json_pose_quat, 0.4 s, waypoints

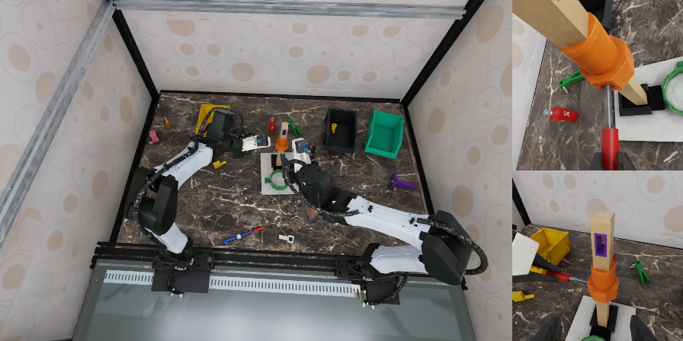R 299 -33 228, 90 35 -28, 35 -94 -4, 52. L 372 74 168, 39 -70 -60, -87 -7 -48, 13. Camera -156 48 978, 46 3 -89, 5 -100 0
{"right": {"position": [0.299, -0.033, 0.228], "rotation": [0.122, -0.789, -0.132, -0.588], "gripper": 0.052}, "left": {"position": [0.372, 0.074, 0.168], "rotation": [0.093, 0.589, -0.674, 0.436], "gripper": 0.013}}

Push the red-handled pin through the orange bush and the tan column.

{"right": {"rotation": [0.121, -0.789, -0.131, -0.588]}, "left": {"position": [0.373, 0.063, 0.178], "rotation": [0.100, 0.573, -0.680, 0.446], "gripper": 0.006}}
